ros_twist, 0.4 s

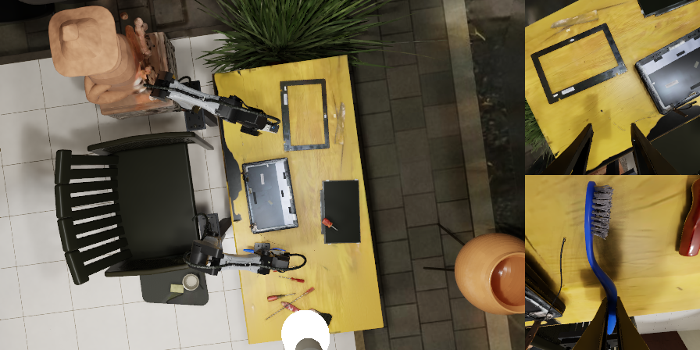R 206 -369 33, -8 0 -100, -18 -98 1, 12. L 283 142 182, 41 -21 -89, -45 -89 0, 50. Camera 310 -41 1994, -3 0 -100, 99 -13 -3

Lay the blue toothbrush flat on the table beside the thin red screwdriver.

right_twist: {linear: {x: -0.001, y: 0.001, z: -0.032}, angular: {x: -0.01, y: 0.01, z: 0.00}}
right_gripper: {position: 0.000}
left_twist: {linear: {x: 0.000, y: 0.000, z: 0.000}, angular: {x: 0.00, y: 0.00, z: 0.00}}
left_gripper: {position: 0.051}
